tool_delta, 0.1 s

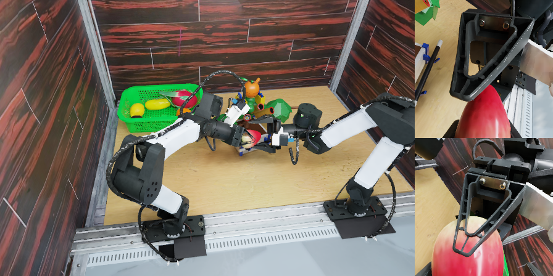R 150 631 687, -99 0 -11, -5 -87 49, 80. L 135 631 671, 86 48 18, 42 -45 -79, 44. Camera 835, 0 68 73, 100 0 0

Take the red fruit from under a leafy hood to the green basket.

R508494455502504500501 L503499499501501500493
